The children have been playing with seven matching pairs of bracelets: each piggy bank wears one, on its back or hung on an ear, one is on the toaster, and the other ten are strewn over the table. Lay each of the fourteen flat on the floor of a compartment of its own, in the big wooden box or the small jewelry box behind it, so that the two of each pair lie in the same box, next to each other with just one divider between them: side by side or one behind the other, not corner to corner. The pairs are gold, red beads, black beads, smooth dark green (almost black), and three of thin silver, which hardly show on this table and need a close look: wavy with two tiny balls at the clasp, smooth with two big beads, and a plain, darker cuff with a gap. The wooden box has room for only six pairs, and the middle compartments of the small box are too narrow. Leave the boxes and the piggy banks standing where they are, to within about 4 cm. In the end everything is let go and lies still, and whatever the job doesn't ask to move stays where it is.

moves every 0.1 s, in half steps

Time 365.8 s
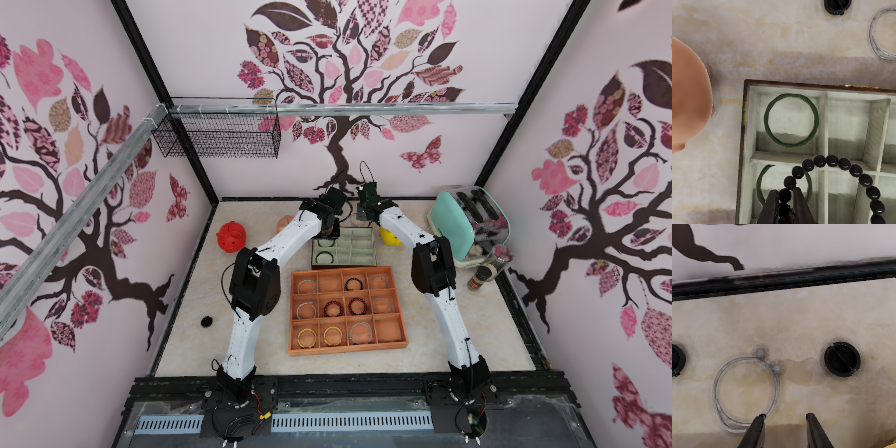C550 R533702432505573568600502491026 L491688393492589544600504509009

R495510527510500498500 L497506354497472519491
R496504521510500498500 L492506373501478518491
R497504519508502501500 L486504389505482515491
R497502517508502501500 L482504408507488515491
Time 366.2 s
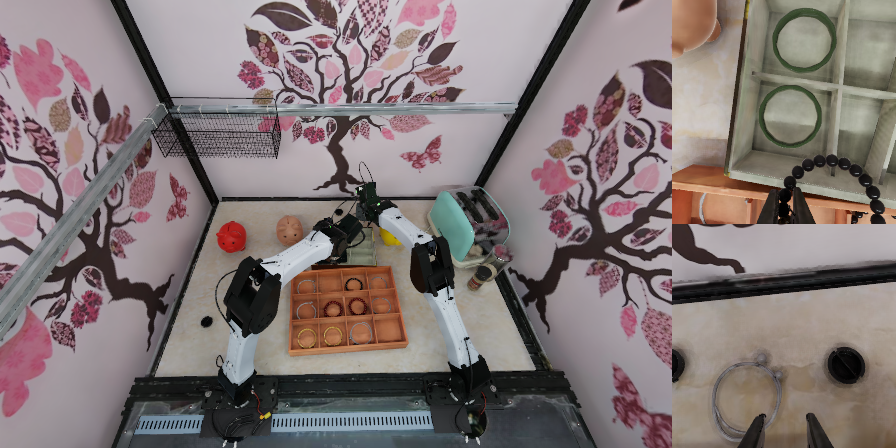C550 R533703433505572569600502492026 L493695373481590540598514515009

R497502515508502499500 L480502420508490513491
R497502515506502499500 L483498440508492511491
R498502514506502499500 L483496450508494509491
R496502513506500501500 L484490464505496507491
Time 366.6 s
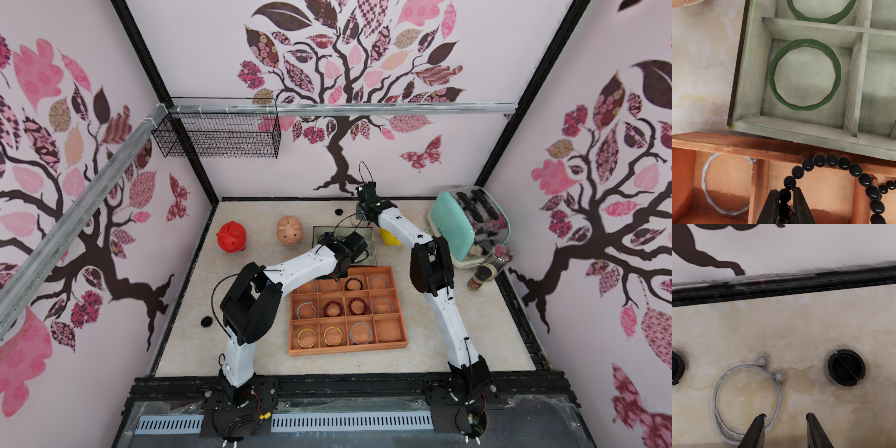C550 R533702434505572569600502491026 L492700364475589539597519517009

R498504513 L483486471505498507491
R498504513 L485478482505498505491
R498504511 L485474484505498503491
R496504511 L487472486505498503491
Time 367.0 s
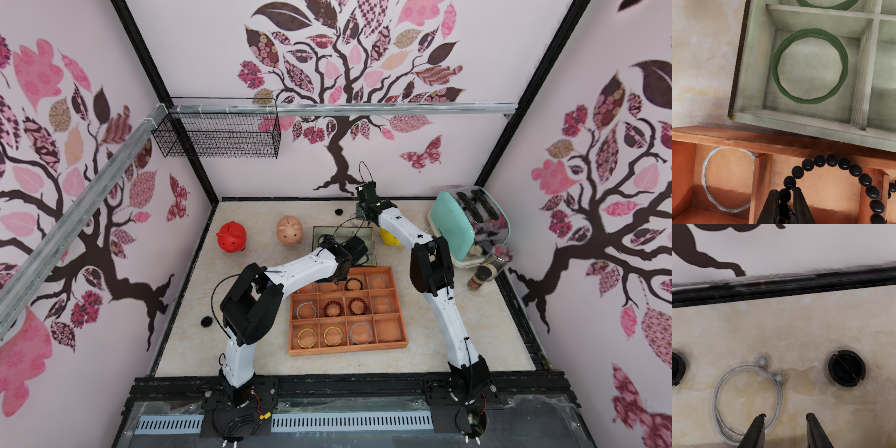C550 R533702434505572570600502491026 L491701363474588539596520518009

R496504511 L487472484505500503491
R496504511 L487472484505500503491
R498504511 L487472484505500503491
R498504511 L487472484505500505491
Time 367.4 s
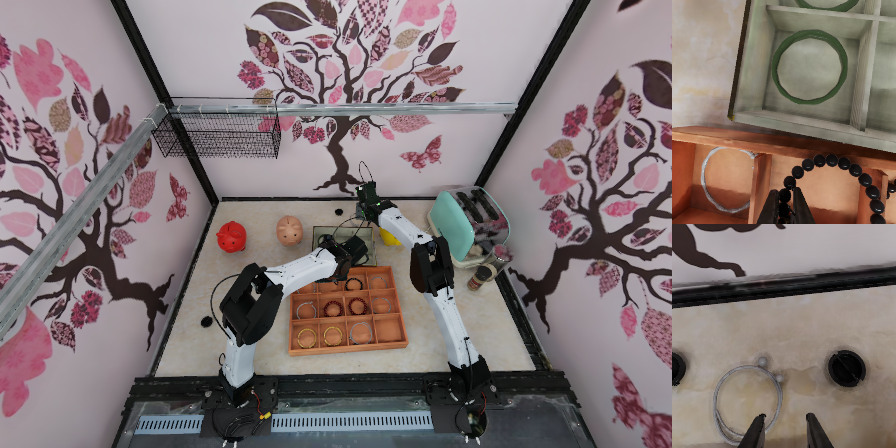C550 R533702434505572570600502491026 L491701363475588540596519518009

R496504511 L487472484505500505491
R495504509 L485472484
R495504509 L485474484
R498504511 L485474484
R498504511 L485474484
R498504511 L485472484
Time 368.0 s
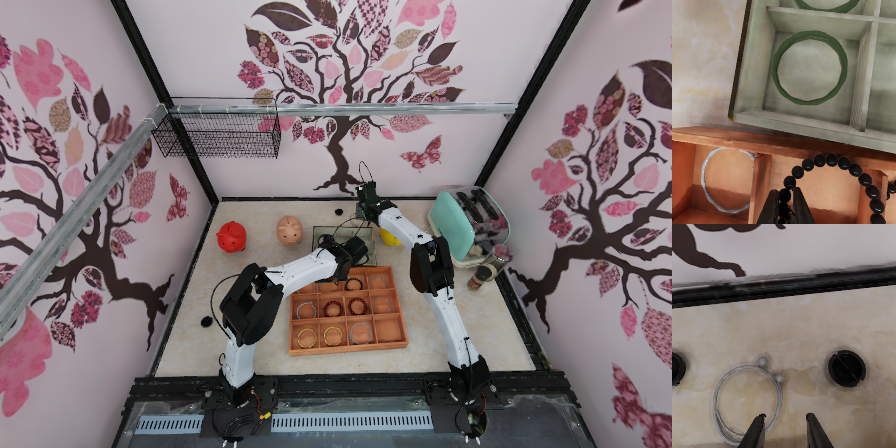C550 R533702434505572570600502491026 L491701363474588540596520519009

R496504511 L487472484
R496504511 L487476486
R497506509 L487482486
R497506509 L487486486
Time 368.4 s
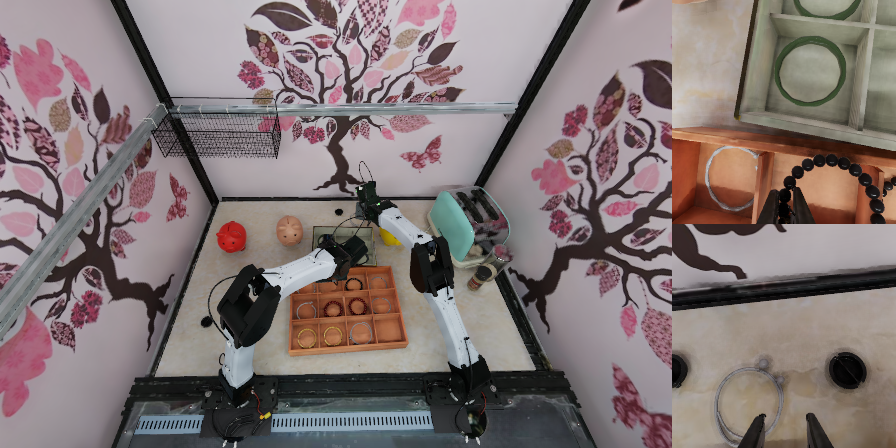C550 R532702434504571570600502491026 L491699363475587542596519519009

R499506506 L487486486
R499508506 L487486486
R499508506 L487486486
R499508506 L490488488
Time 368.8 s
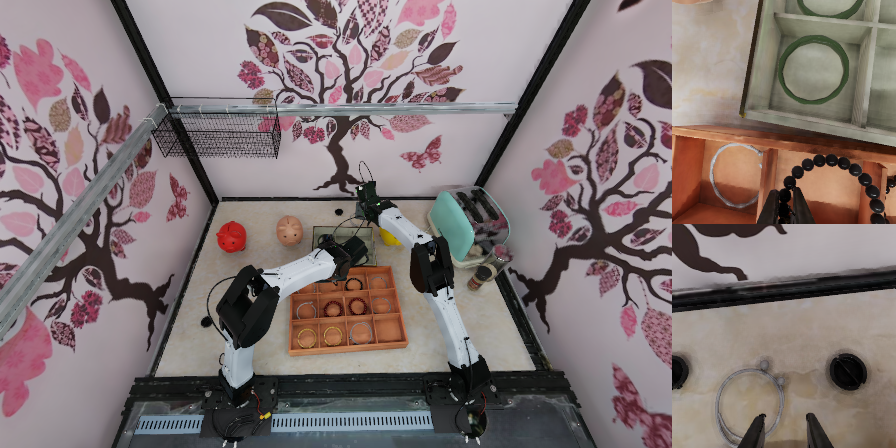C550 R532702435504571571600503491026 L491698362474587542596520519009

R499508506 L492492491
R499508506 L495498495
R499508504 L495502497
R499508506 L497502496
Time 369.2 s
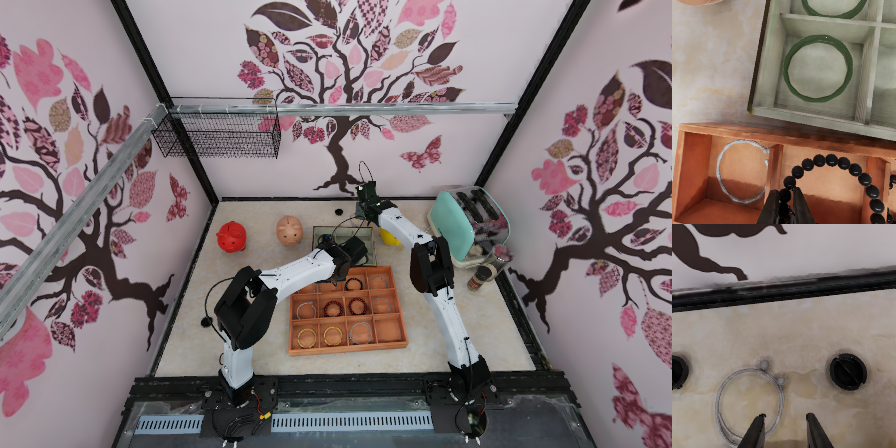C550 R532702435504571571600502491026 L490698362473587542596521519009

R499508506
R499510504
R499508504
R499510506 L501504494495500497491
R499514506 L500508490493500493491
R499512506 L500508490491500494491
R497516507 L502512489490498492491
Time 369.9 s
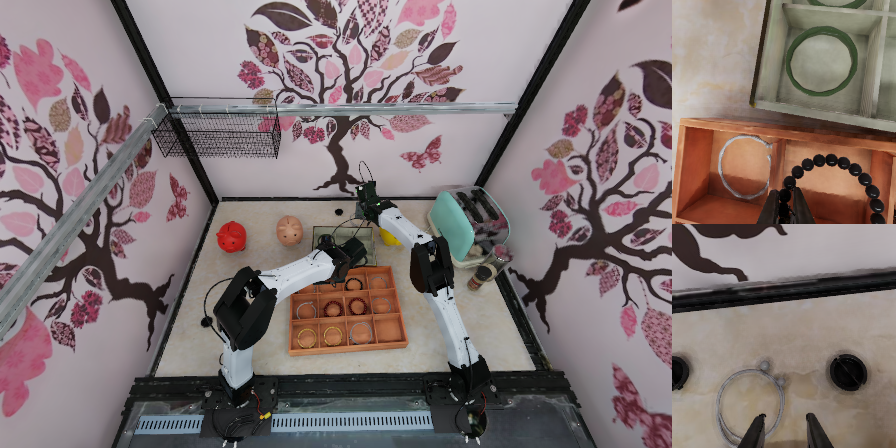C550 R532702435504571571600503491026 L490698360473587540596521518009

R497520509500498498500 L505516491490498492491
R497520509 L505516493492498491491
R497522509 L505518495493500493491
R495516509 L506520499495500495491
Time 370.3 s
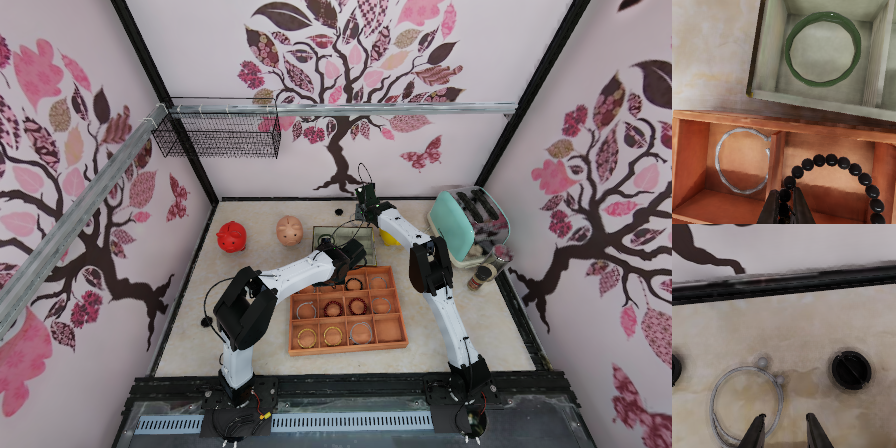C550 R532705435505572570600501492026 L489700359474589538596521518009

R494508511 L506518501497500494491
R494512513502498500500 L507522503497500494491
R494516513 L507526503497500494491
R494516513500496500500 L507524505499500494491
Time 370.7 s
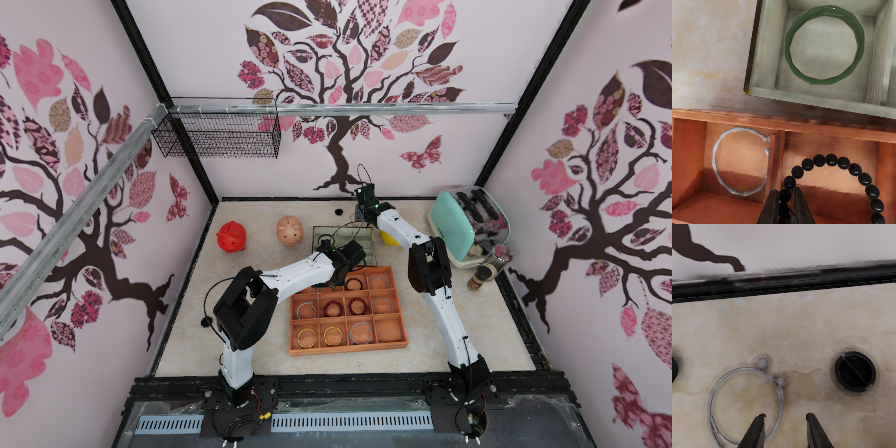C550 R532706435505572569600501492026 L489702359474589538596521518009

R494516511 L509526503497500494491
R492514514500496500500 L509528505497500494491
R494514511 L509526505497500494491
R494516509 L507530505497498494491
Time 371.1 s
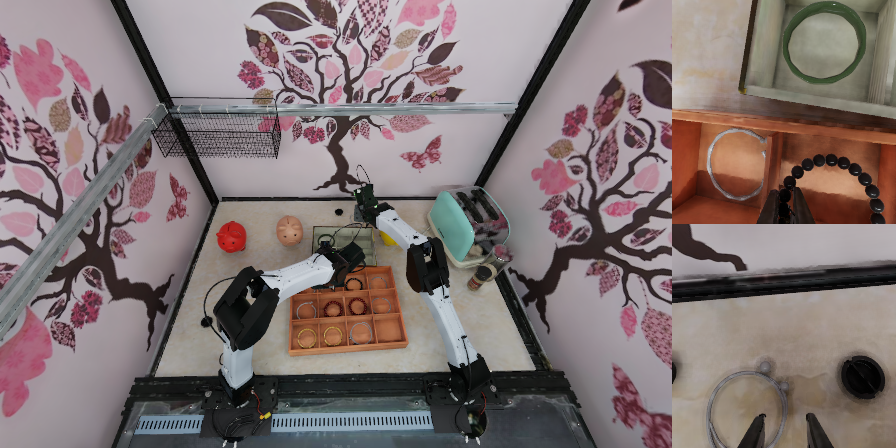C550 R531708436504572570600501493026 L489703359474589538596520518009

R495520507498496498500 L507534503497500494491
R495520507 L507532503
R495520509498494500500 L509534503
R495522507496494501500 L509532505
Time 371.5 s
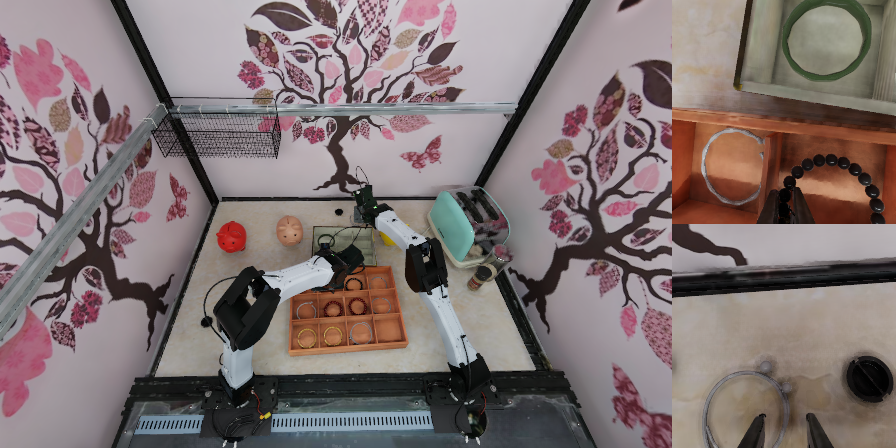C550 R531710437504572569600500494026 L489706359475589539596519518009

R497518509 L509534505
R498520511 L507538503495500497491
R499522508498496498500 L507540503493500497491
R501520508 L507538503494500499491
